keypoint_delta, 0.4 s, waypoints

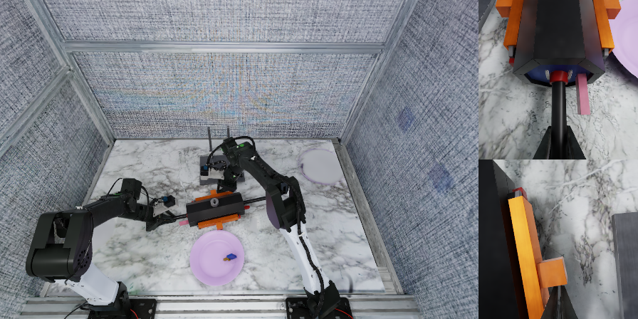R -77 830 539, -49 87 -12, -3 12 99, 5. L -248 839 418, 69 71 17, 25 0 -97, 14. Camera 887, 0 76 65, 100 -1 0

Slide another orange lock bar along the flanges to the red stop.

R488501498501501503501500494 L500500500497500513503500487
